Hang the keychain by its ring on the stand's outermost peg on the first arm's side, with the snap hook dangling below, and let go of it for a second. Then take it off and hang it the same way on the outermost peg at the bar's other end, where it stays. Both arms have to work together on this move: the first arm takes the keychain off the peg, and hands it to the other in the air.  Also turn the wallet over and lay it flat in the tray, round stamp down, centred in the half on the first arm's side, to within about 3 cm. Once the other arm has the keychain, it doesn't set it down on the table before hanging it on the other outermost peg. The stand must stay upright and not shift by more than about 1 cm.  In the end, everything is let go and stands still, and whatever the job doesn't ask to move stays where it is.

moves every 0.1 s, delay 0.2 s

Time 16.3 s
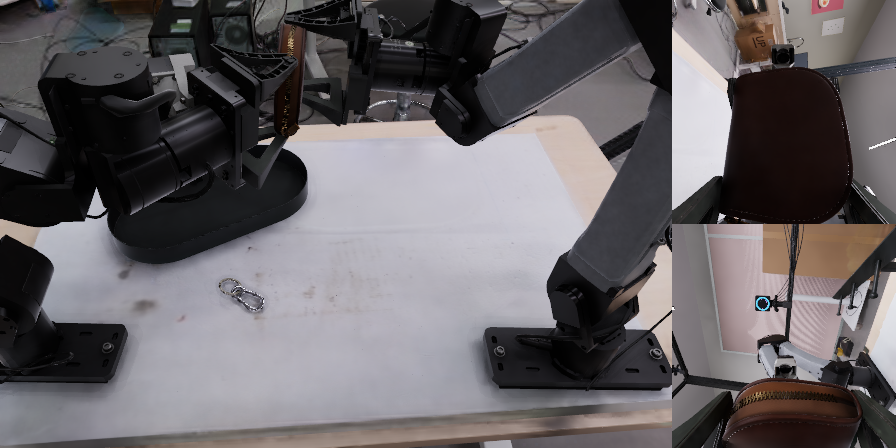C545 R484570386401489497489599507084 L486571369567502574512401492084

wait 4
R499500500499500501514
R499500500500500501509
R499501500499500500507
R499504501
R499504501
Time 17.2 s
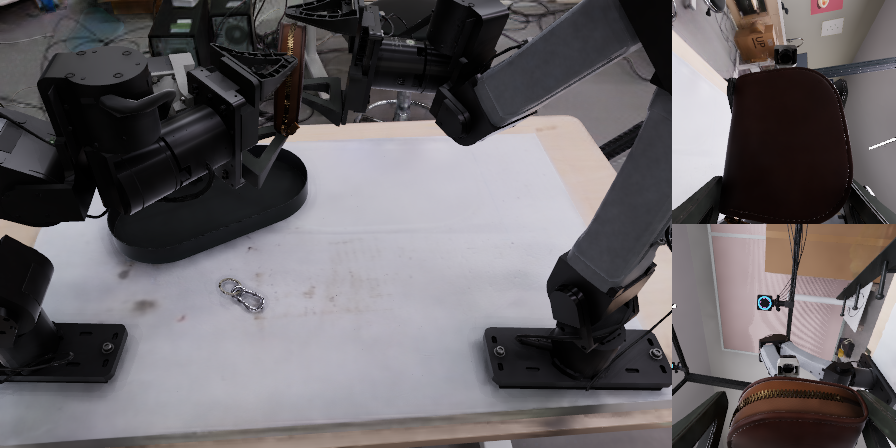C545 R484569386401488497488599508092 L486571369567502575512401492083

R500503501
R503503505 L497507497500500502490
R507504509 L494514495500500504490
R516505518500500499500 L487514489500500504490
R525506528 L480514484500499505490
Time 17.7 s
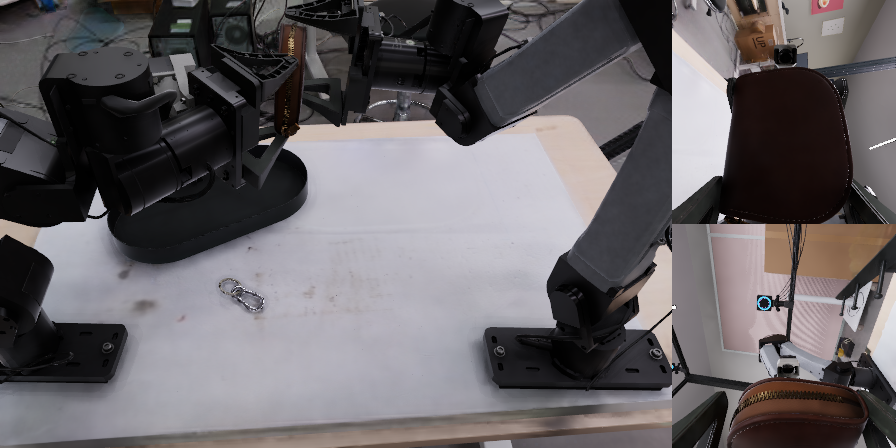C545 R484569386401488497488599507092 L486571369567502575512401492083

R520504523 L482512487500498504490
R516507514506499497500 L481512494499496508490
R514509508512499495500 L479518498497495514490
R515508510520501494500 L478514500495495516490
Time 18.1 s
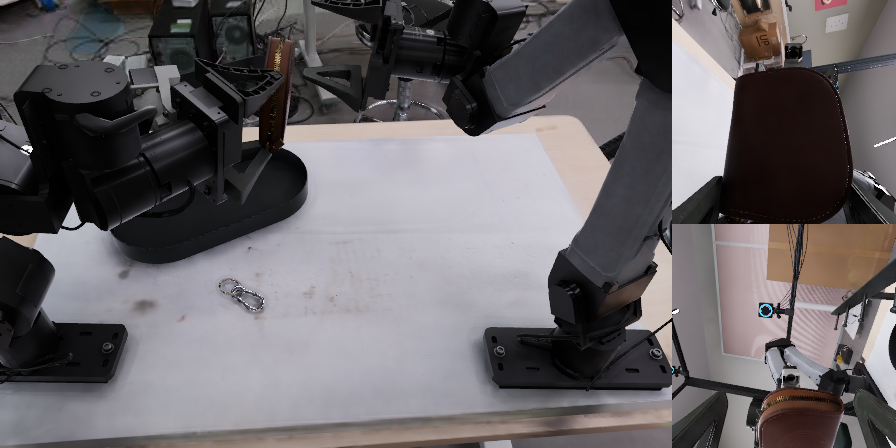C545 R491569394401487500488599510092 L482574365567506574517402492083

R515506508526501495500 L480501502494494512490
R513501504532501495500 L481497502494494510490
R512497502534501496500 L479501502494494511490
R510494500537501496500 L477508502494494513490
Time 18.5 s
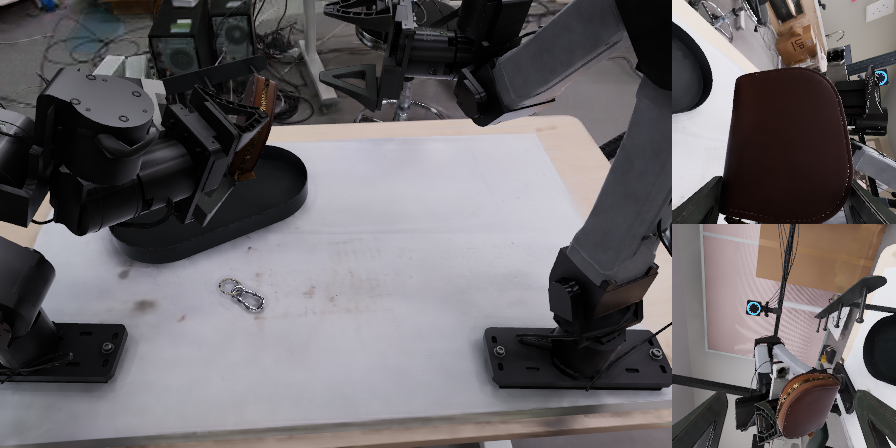C545 R495573398400495501495598520092 L475584365559528576544410499083

R509494501538501496500 L477509502494493514490
R507496501537502496500 L478510502494493514490
R506495501537502497500 L480512501494494515490
R505496501536502496500 L480515502493494516490
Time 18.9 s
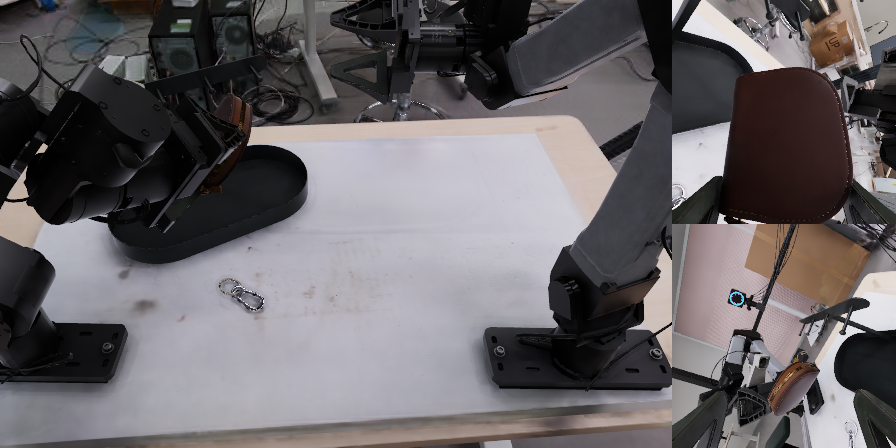C545 R498573400400501502502590544092 L465590365546545576564423507083

R505496503536503496500 L480516502493494517490
R504496504537503496500 L482516502493494517490
R504496505537504496500 L483517502494495518490
R504497505536504495500 L483516503494495518490
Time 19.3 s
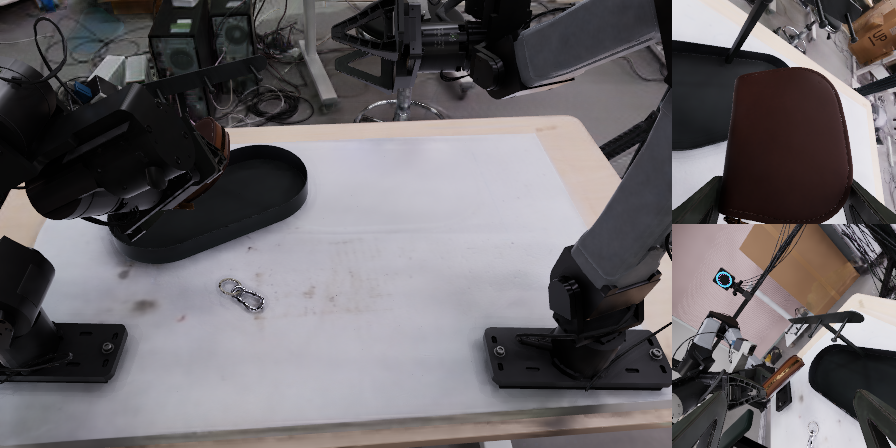C545 R498574399400505503506574567092 L457597365528560575580442517083

R503497505535504495500 L483515503494495519490
R503497505535504495500 L486514504494495520490
R503497505534504495500 L488513504494496520490
R503498504533504495500 L489512506494496521490
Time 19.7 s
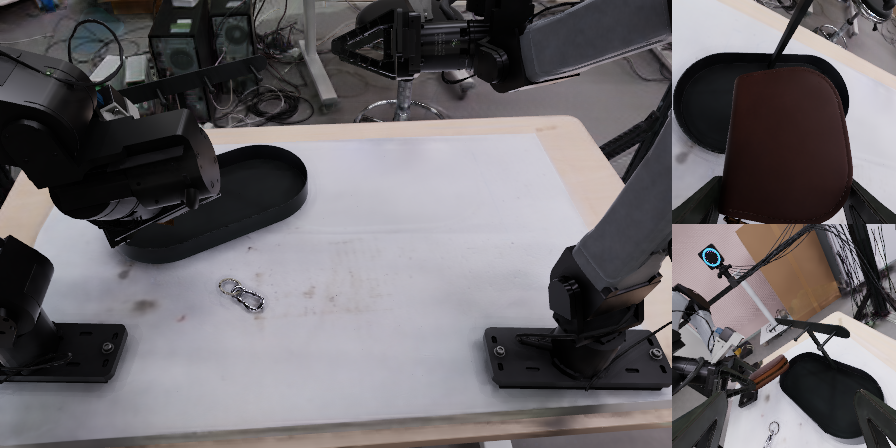C545 R499574400401509509512550586092 L451604366507570571590466526083

R503499503532504494500 L491510506494496521490
R503501502524503495500 L495505505496499515490
R503503501518502496500 L497504506498501509490
R503505500514501497500 L497502507499501506490
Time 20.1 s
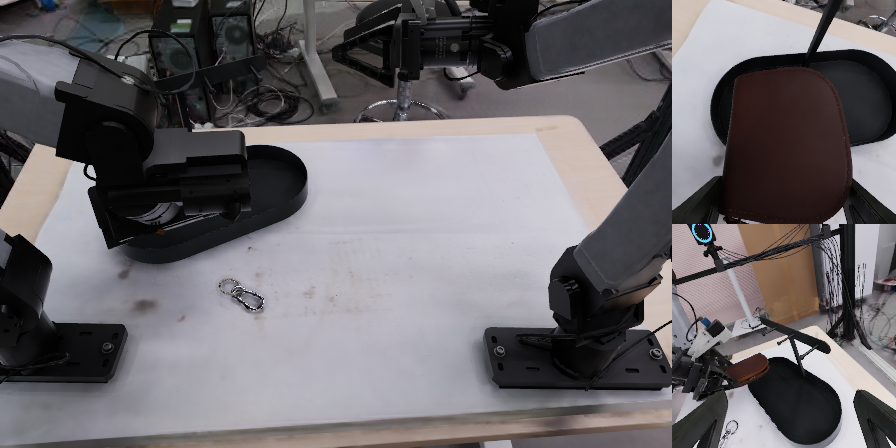C545 R500573402402509515517521596092 L447610368484574565593490534083

R502506499511501497500 L498504507499501506490
R502506498509501497500 L499503506499502505490
R502505497506501498500 L499503506500503504490
R502505496503500499500 L498503506501503503490
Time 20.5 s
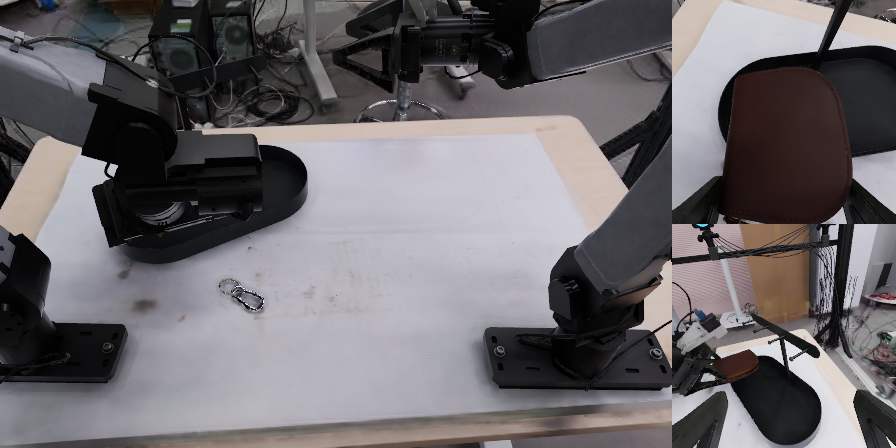C545 R500573403402510518519508598092 L445612369478575563593497536083

R502506496 L496505506501503504490
R502507495 L494506505500502505490
R501507495 L492506504500502505490
R501506496 L492505502500502505490
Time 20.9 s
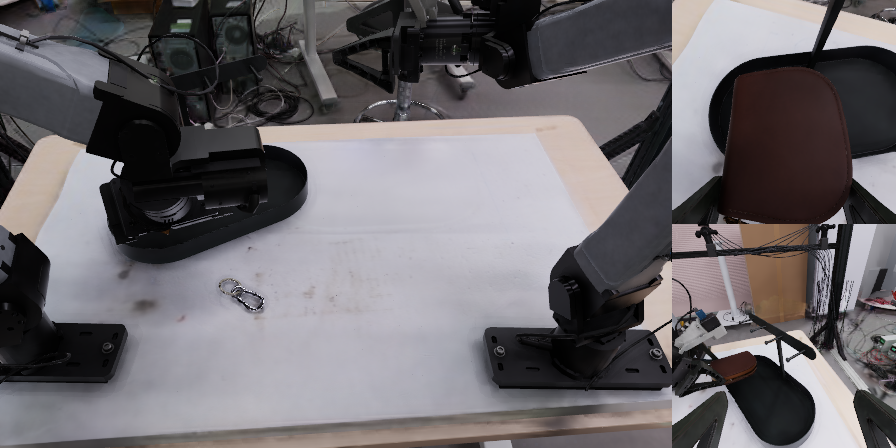C545 R500573404402510519520504598092 L447612371480575563593495536083

R501503498 L492504501500502505490
R501501499 L492504500501502505490
L492504500501502505490
L492504500501502505490
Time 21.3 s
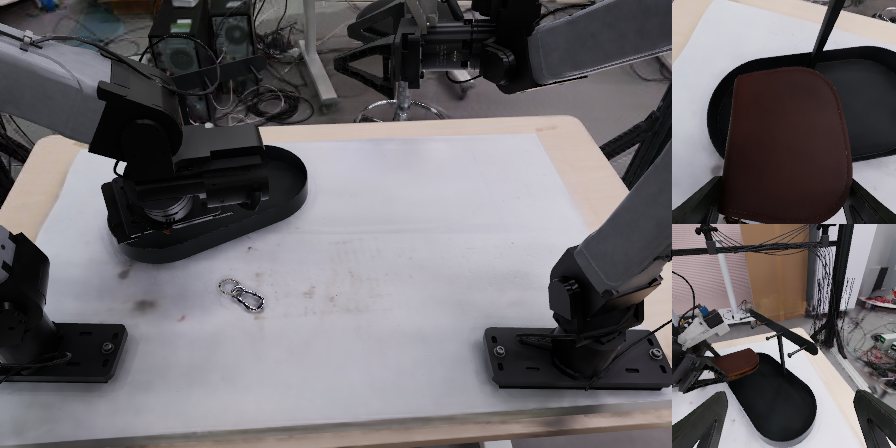C545 R501574403402510519520504598092 L447613371480575563593496536083

L495501501501502504490
L497499501501502503490
L498499502
L498499501
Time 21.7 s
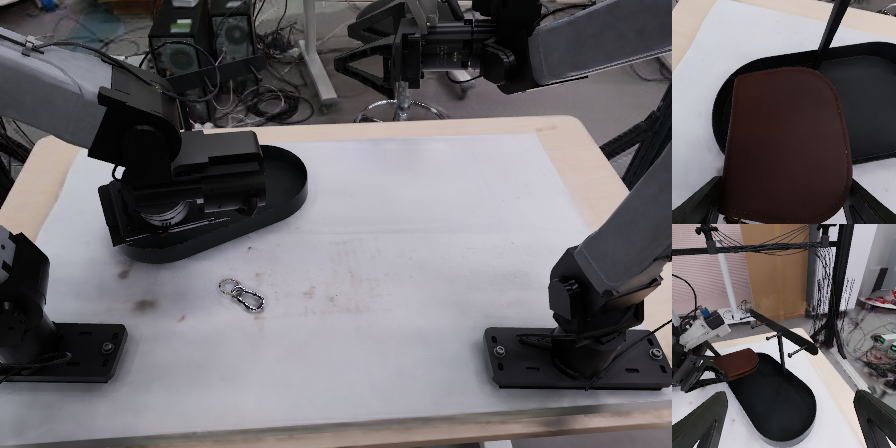C545 R501574403402510519520504598092 L445614371478575562594499535083

hold
hold
hold
hold
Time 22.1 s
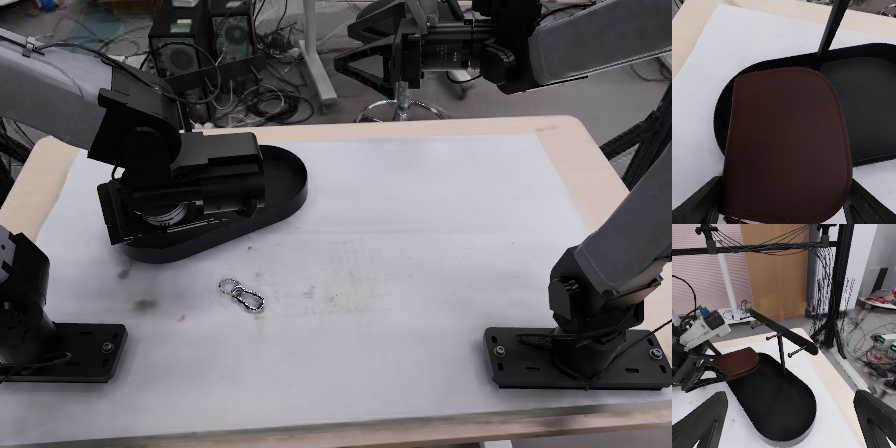C545 R501574403402510519520504598092 L445614371477574563594500534083

hold
L499506504
L498512508
L495520513
L492523515
L491522514499502504490
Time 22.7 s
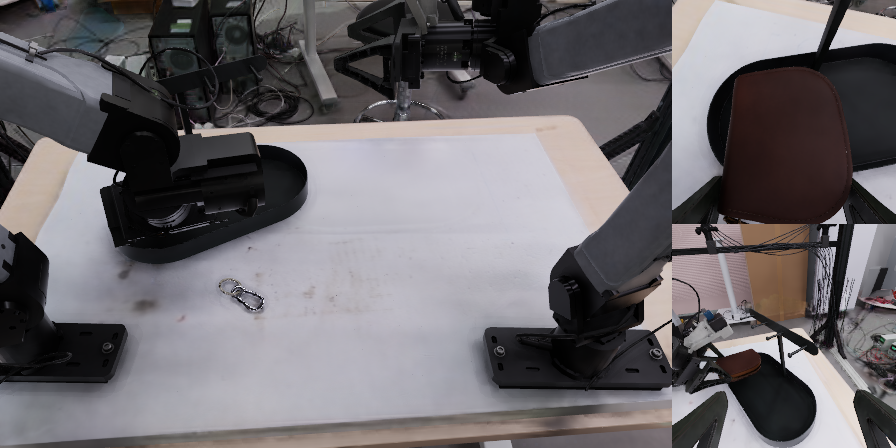C545 R501574403402510519520504598092 L445617373479574564594497534083

L492519511498503505490
L494516509498503505490
L495513508499502504490
L495511506499502504490
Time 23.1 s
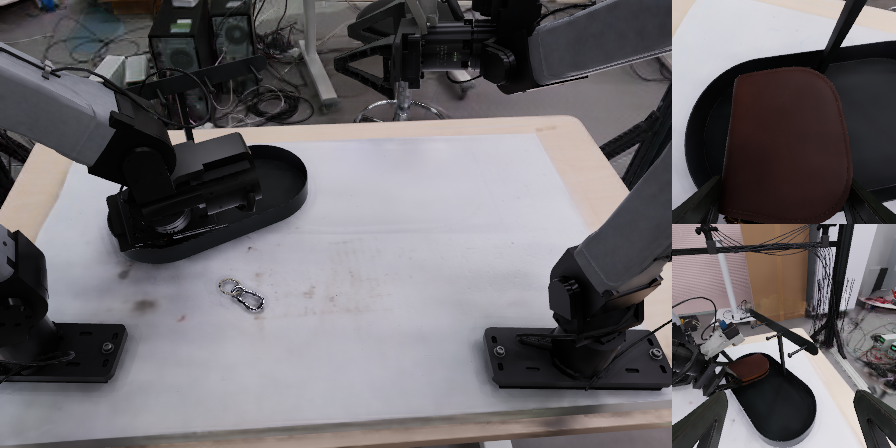C545 R501574403402510519520504598092 L443623378479574564594497534083

L496510505499501503490
L497509505
L497507505
L497507504
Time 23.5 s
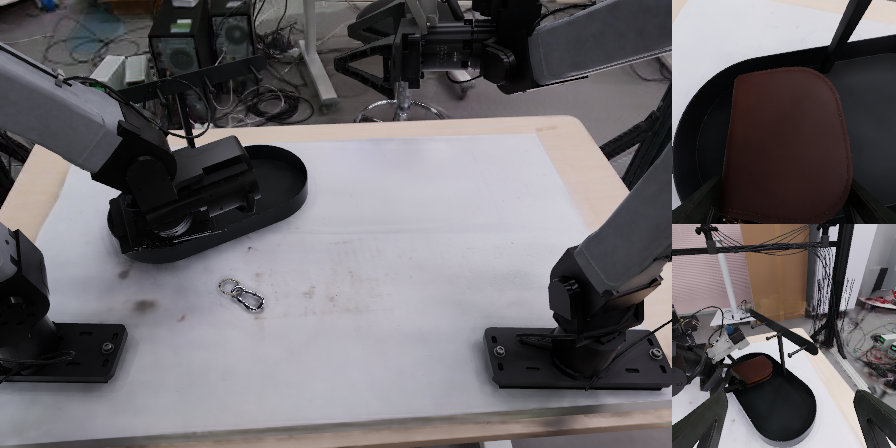C545 R501574403402510519520504598092 L442627380478574564594499533083

L498508504
L498507502
L498505501
L499503501
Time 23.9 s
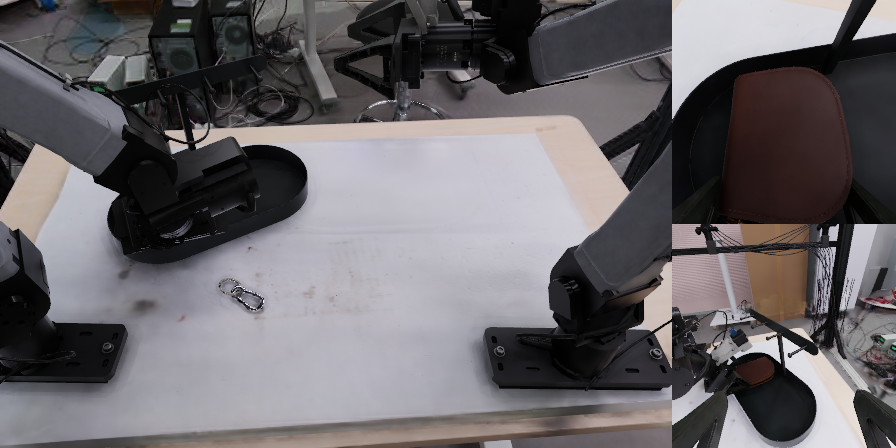C545 R501574403402510519520504598092 L442629381478573564595500533083

L500502501
hold
hold
hold
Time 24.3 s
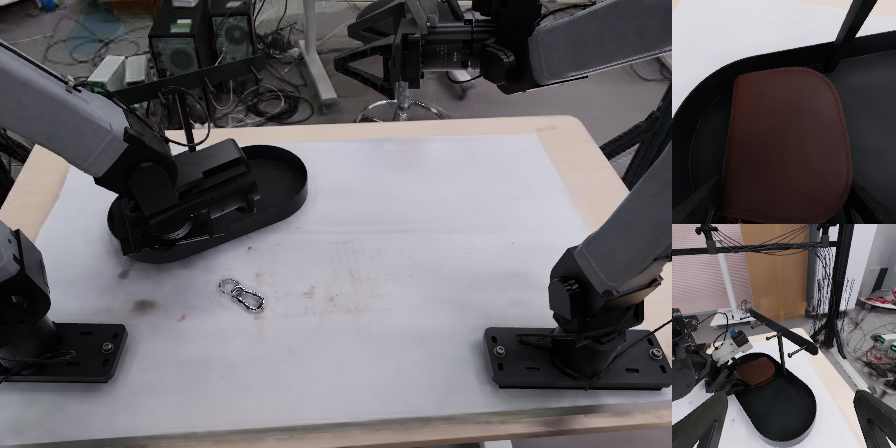C545 R501574403402510519520504598092 L441629381478573564595501532083

hold
hold
hold
L501500500499500500514
L501500500500500499509
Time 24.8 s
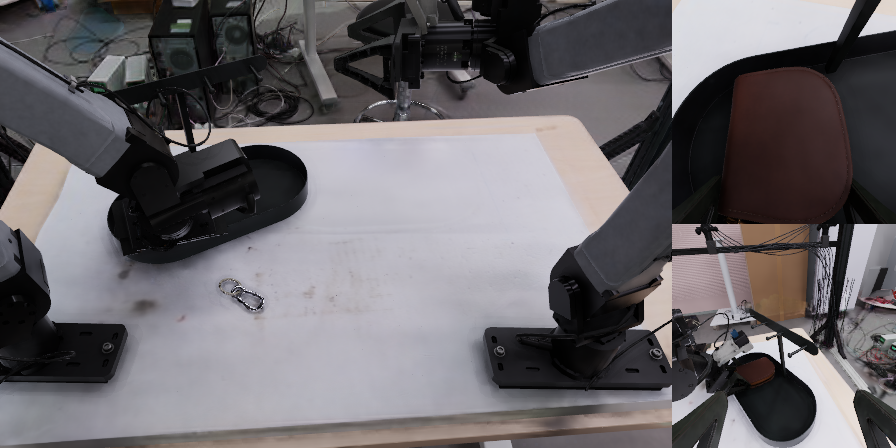C545 R501574403402510519520504598092 L441630381477573564594501533083

L501500500500500499507
hold
hold
hold
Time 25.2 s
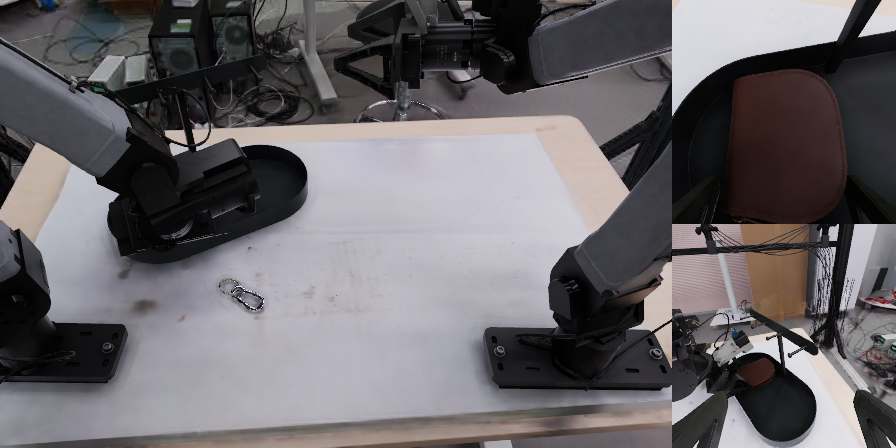C545 R501574403402510519520504598092 L441630381477573564594501533091

L507491501502501498500
L514482503504502496500
L517470493504502496500
L520459485504502495500
L520456478503499493464
L519457474502495491464
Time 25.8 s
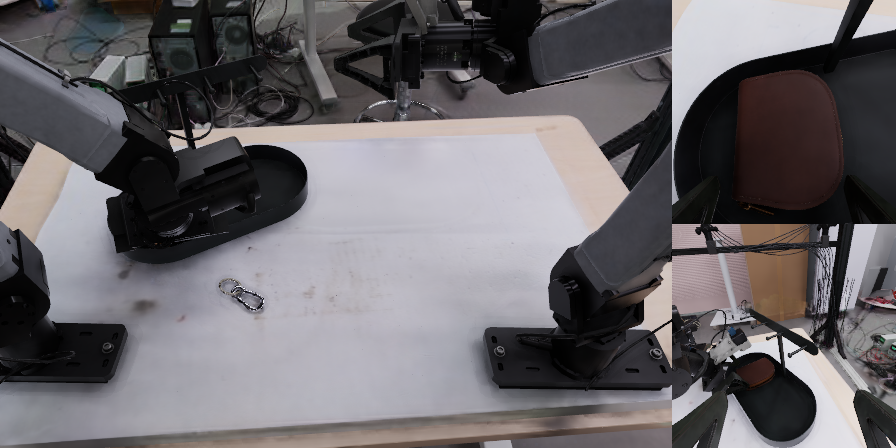C545 R501574403402510519520504598092 L442626379476574563595504530091

L519468477496490487483
L520478479491485483500
L522489479486483481500
L525495477482483482500
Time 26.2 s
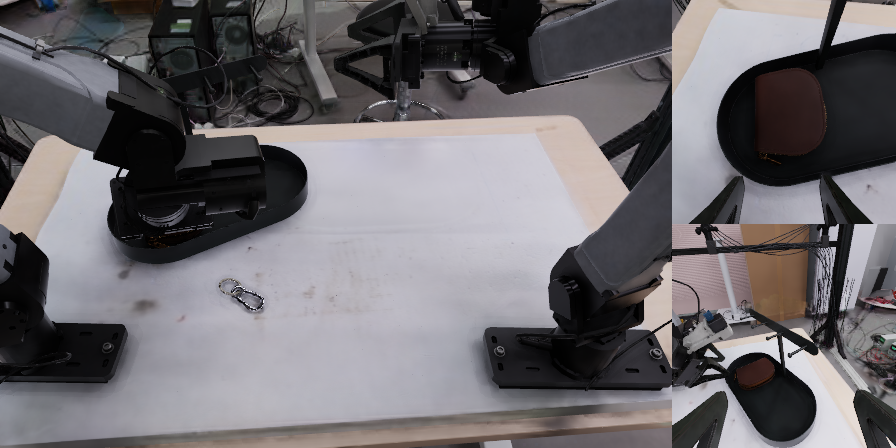C545 R501574403402510519520504598092 L444615371475575561595505532056

L528500477480483482500
L531503476479483483500
L530505477479483484500
L531507477478483484500
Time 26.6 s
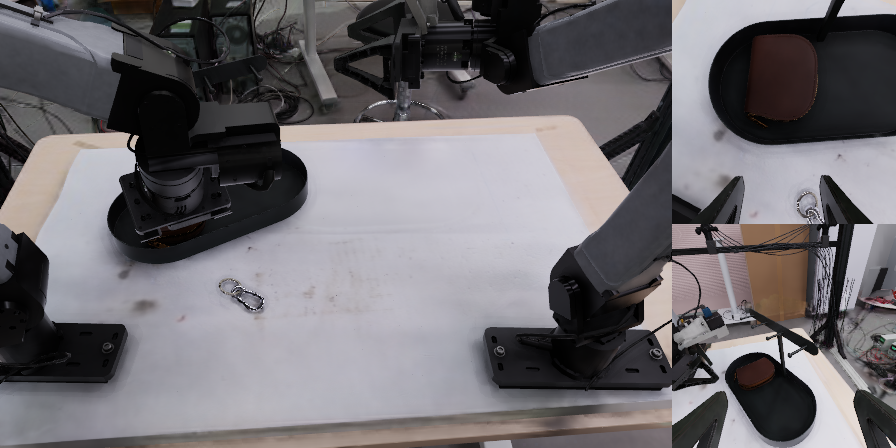C545 R501574403402510519520504598092 L451613366480587545589497546056

L529509479478483484500
L528510481478483484500
L525511484479484484500
L521511486480485485500
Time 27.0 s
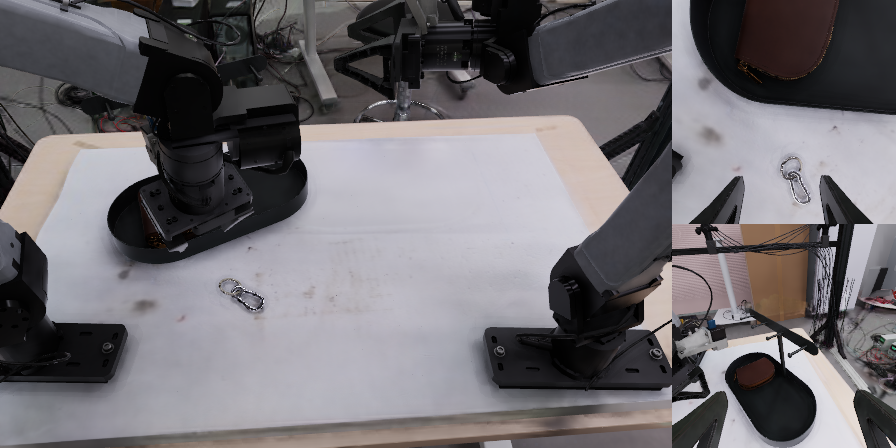C545 R501574403402510519520504598092 L458616361486596524580496560056

L515508488484489489500
L509509488488493494500
L505511490491496497500
L502513491493496498500
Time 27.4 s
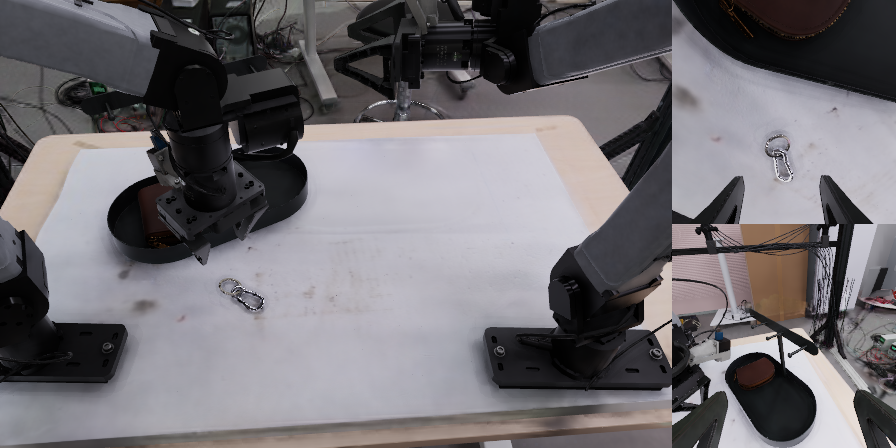C545 R501574403402510519520504598092 L463619359498600508571496570056

L499513493494497499500
L499512493495497500500
L499512494496497500500
L499510494496498500500
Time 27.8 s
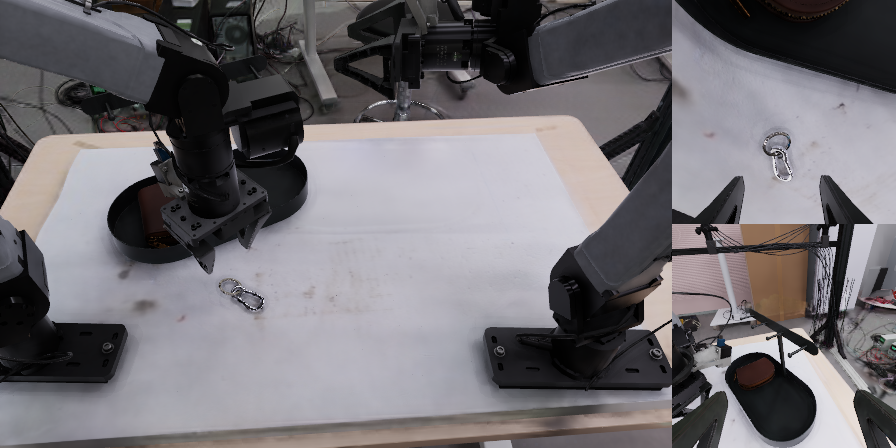C545 R501574403402510519520504598092 L464622358501600504570497572056

L499507494496498501500
L499505495497498501500
L500504495497498500500
L500503495497498500500
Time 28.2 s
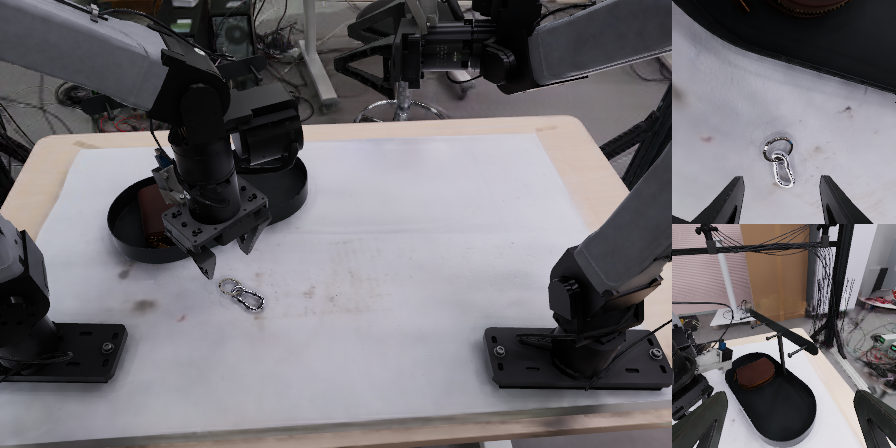C545 R501574403402510519520504598092 L464624358500600503570497572056

L499503495497498500500
L499502496497498500500
L499502497
L500501498
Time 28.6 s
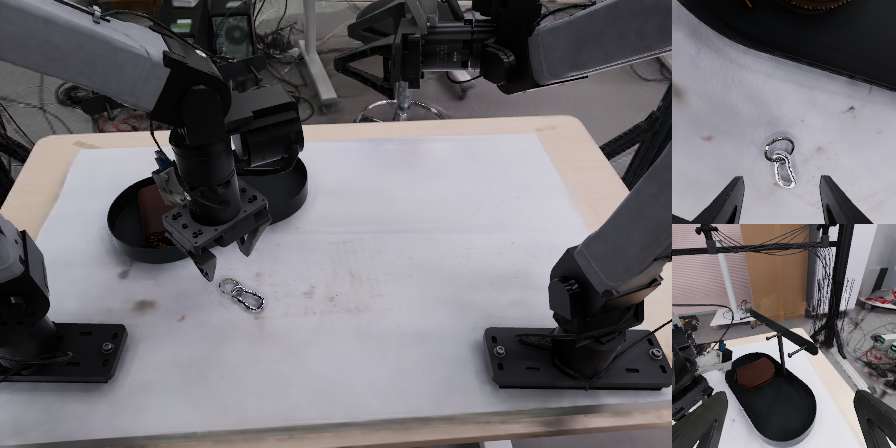C545 R501574403402510519520504598092 L464625357500600502569498572056

hold
hold
hold
hold
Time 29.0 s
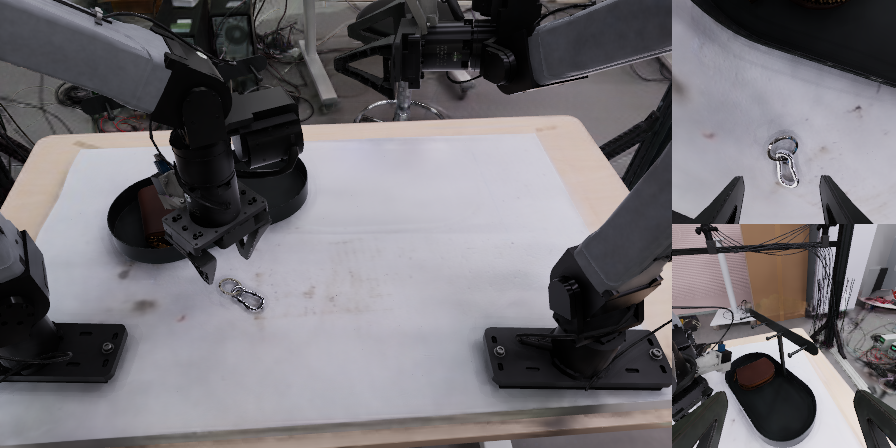C545 R501574403402510519520504598092 L464625356500600500568499573056

L501508500
L501515499499500499500
L500514498
L499512498
L502511500
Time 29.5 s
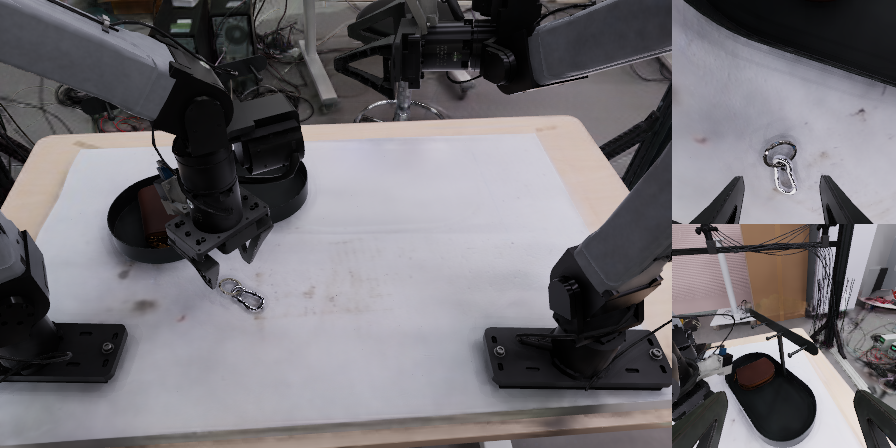C545 R501574403402510519520504598092 L465628356501600500568499573056

L501512500
L500511499
L500510499
L501507499
